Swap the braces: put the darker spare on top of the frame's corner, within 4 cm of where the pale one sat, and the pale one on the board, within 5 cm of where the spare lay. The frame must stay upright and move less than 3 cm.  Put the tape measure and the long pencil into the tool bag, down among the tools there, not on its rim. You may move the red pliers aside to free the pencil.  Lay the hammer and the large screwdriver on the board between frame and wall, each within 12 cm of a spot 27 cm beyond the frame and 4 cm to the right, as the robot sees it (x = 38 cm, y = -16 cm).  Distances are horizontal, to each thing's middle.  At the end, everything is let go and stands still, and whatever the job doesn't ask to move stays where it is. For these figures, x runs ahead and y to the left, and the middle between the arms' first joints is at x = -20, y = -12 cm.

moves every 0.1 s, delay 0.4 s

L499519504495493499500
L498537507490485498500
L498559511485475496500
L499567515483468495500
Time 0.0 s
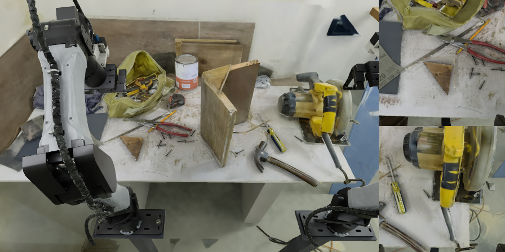C550 R618603373502588548600499499093 L443604375499590544600499504094

L500571516483465494500
L502569516485465494500
L503568514486466493500
L505567513486468493500
L505557510487474494500
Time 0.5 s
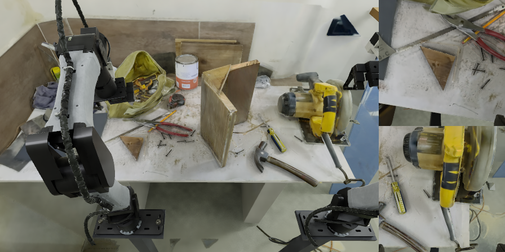C550 R618603373502588548600499499093 L444627377496597523596498528094

L505548505488481495500
L505527502493489497500
L504512499497493498500
L504503498498496499500
L504502496498498499500
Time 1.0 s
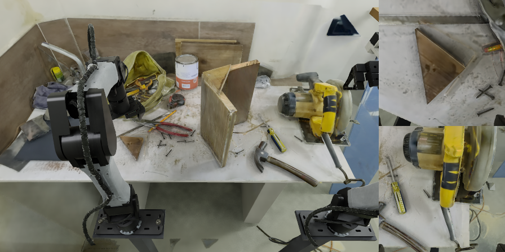C550 R618603373502588548600499499093 L444651381498600501582501557094

L504502494497499499500
L504502494497499499500
L503502494497499499500
L503502494497499499500
L501501494
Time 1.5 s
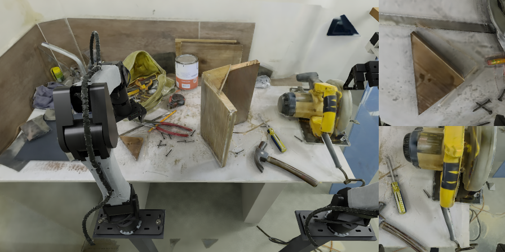C550 R618603373502588548600499499093 L444656383499600500578501562094

L501501496
L500501497
hold
hold
hold
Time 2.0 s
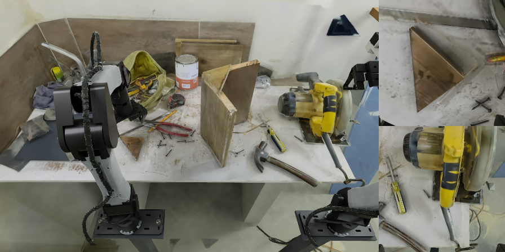C550 R618603373502588548600499499093 L445656382500600498577501563094

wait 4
L501516504502500500500
L502532507504500500500
L502540509505500500500
L502538515507500501500
L501528517507500501500
L500521515507500501500
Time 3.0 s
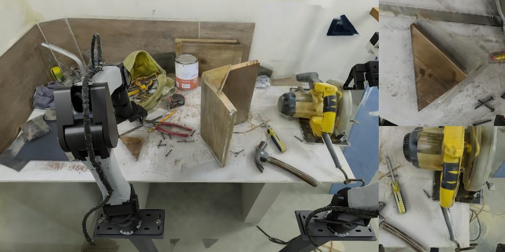C550 R618603373502588548600499499093 L445659380500600496577502563094

L499516512505500501500
L499514508504500500500
L500512506503500500500
L500512503502500500500
L499507504
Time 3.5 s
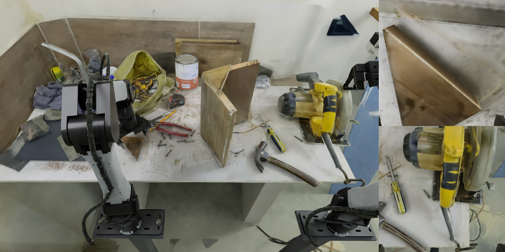C550 R618603373502588548600499499093 L446673380500600496578502563094

L499504505
L499501506
L499500506
L499500505
L499500505
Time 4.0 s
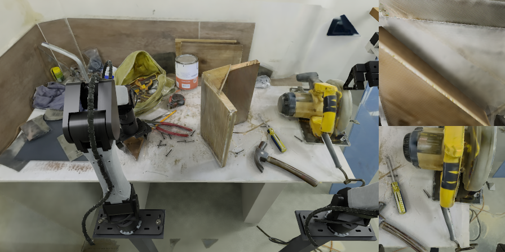C550 R618603373502588548600499499093 L446677379500600496578503563094

L499500504
L500500503
hold
hold
hold
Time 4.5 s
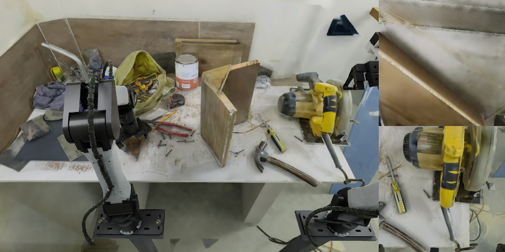C550 R618603373502588548600499499093 L446677380500600497578502563094

hold
L500500499499500500460
L500500499499500500460
L500500499499500500460
L500500499499500500460
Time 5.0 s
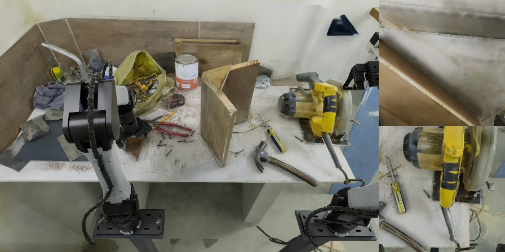C550 R618603373502588548600499499093 L446677381500600498578501563094

L500500499499500500460
L500500499499500500460
L500481499499499500490
L499462498499498501490
L503453493500487502490
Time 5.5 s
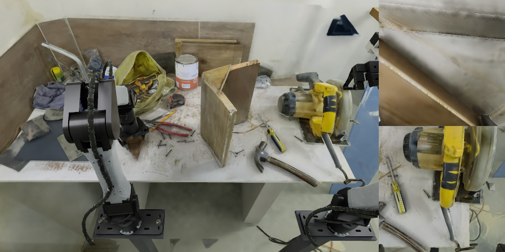C550 R618603373502588548600499499093 L446678381500600498578501563071

L508450486502475503490
L520460473502466502490
L529470466500460501490
L535484462499458499490
L537493458496457497490
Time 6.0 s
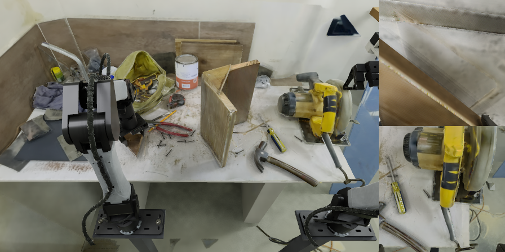C550 R618603373502588548600499499093 L447669380500600497572502569071

L535500462498458497490
L534503467500458497490
L526508476503463499490
L520512484505468500490
L512515494507475501490
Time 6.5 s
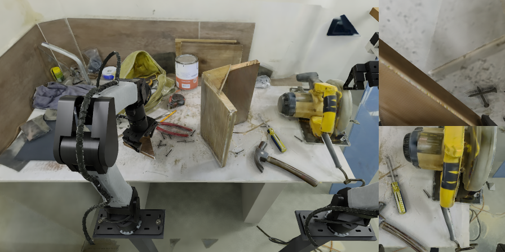C550 R618603373502588548600499499093 L459663368502600495541504591071

L507517500507482501490
L503516505507489501490
L501515507506495501490
L500514507505498501490
L500513505504499501490
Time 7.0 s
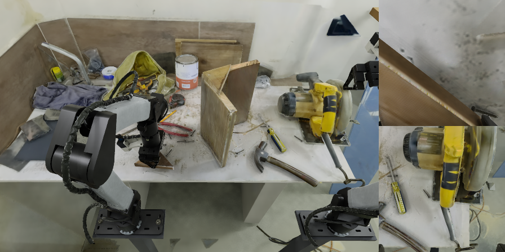C550 R618603373502588548600499499093 L469670356503600494505506600071

L499511503
L498510501502500501490
L498506501
L498503502
L498500502
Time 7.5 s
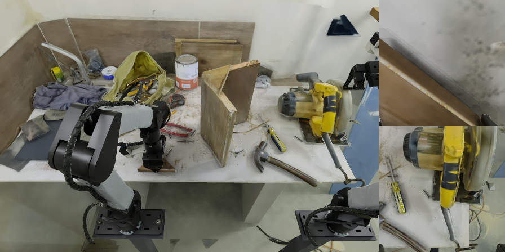C550 R618603373502588548600499499093 L469675357503600497500503600071

L498500501
L498500501
L498500501
L498500500
hold
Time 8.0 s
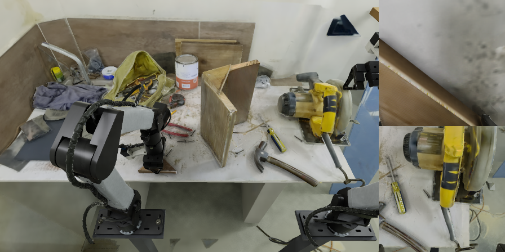C550 R618603373502588548600499499093 L469677357503600497500503600071

hold
hold
hold
hold
hold
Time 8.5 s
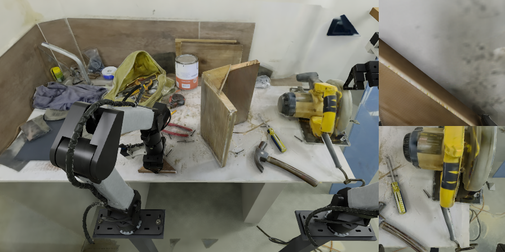C550 R618603373502588548600499499093 L469678357502600498500502600071

hold
L500499500500500499522
L500499500500500499522
L499480497499501500519
L499461496498503501500
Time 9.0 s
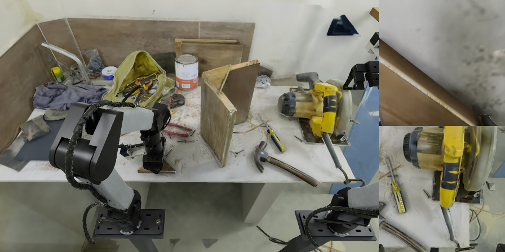C550 R618603373502588548600499499093 L469678357502600499500501600071

L502444500500514502500
L505437504502524503500
L509438503502535505500
L511439502502542507500
L513438504505544507500
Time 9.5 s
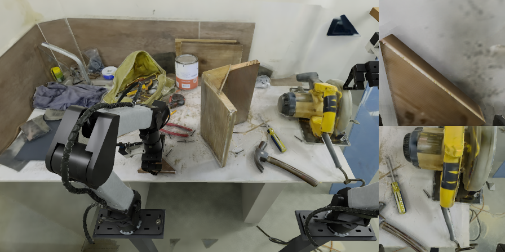C550 R618603373502588548600499499093 L469669358502600501503499600092

L514437506507544507500
L515438508509543507500
L517439510510542508500
L519439510512541508500
L521439511514540508500
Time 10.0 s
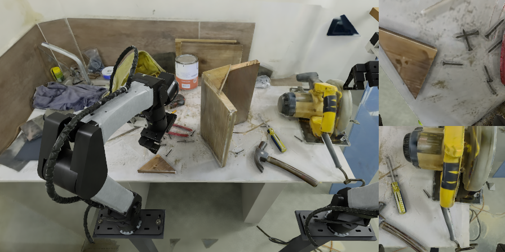C550 R618603373502588548600499499093 L476647363500600509543491590092

L523440512516539508500
L524440513517538509500
L526442514518538510500
L528445515518539511500
L531451515518539513500
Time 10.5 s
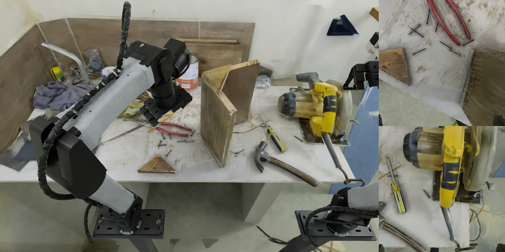C550 R618603373502588548600499499093 L486619368505596529584480551092

L533454516519540514500
L536461517519539515500
L538465518519538516500
L535476517515530513500
L531483515511523510500
